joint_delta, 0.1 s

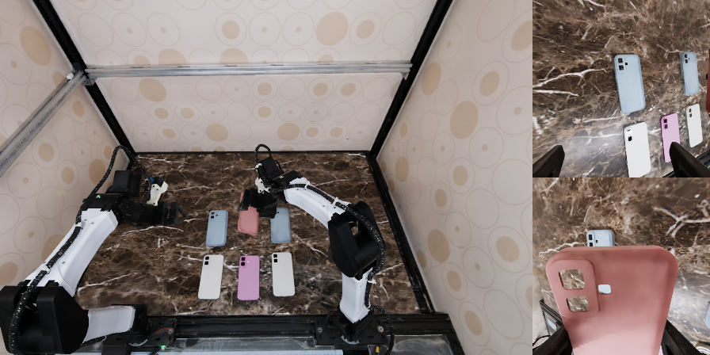R joints 32 108 84 -41 -23 40, 343 -8 134, 12 54 -83, -1 -84 -55, 74. L joints 0 74 61 -53 22 -3, 290 237 178, 37 -39 -85, -11 -92 37, 94. Camera -133 -62 885, 64 0 -77, -1 -100 0

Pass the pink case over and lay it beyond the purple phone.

R531593625341604492489 L507499488455347520501
